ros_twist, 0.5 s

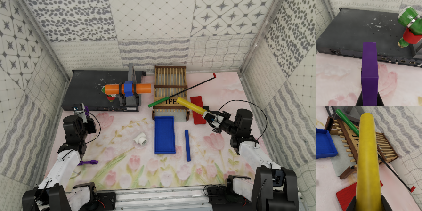R 329 -239 152, 76 56 -33, 62 -49 61, 30. L 347 336 143, 87 6 -48, 8 -100 2, 9. Camera -138 5 928, 57 -1 -82, -5 -100 -2

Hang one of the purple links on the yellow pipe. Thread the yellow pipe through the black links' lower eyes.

right_twist: {linear: {x: 0.067, y: 0.192, z: 0.093}, angular: {x: -0.43, y: -0.52, z: 0.69}}
right_gripper: {position: 0.000}
left_twist: {linear: {x: 0.023, y: -0.031, z: -0.039}, angular: {x: 0.06, y: -0.64, z: -0.17}}
left_gripper: {position: 0.000}
